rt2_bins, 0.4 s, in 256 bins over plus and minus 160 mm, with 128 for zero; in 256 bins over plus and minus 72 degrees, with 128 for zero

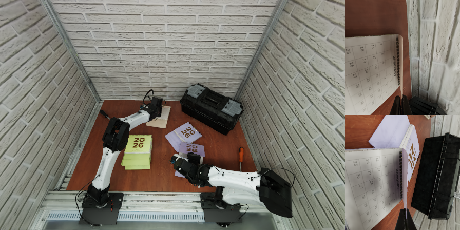R 216 -167 101, 84 -8 -53, 52 -10 85, 2. L 590 51 88, 80 -6 -60, 59 -9 80, 2. Camera -130 -50 876, 63 0 -77, 0 -100 1

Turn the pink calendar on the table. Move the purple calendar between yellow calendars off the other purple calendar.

0 129 129 129 129 128 127 255 128 128 128 128 128 128 255
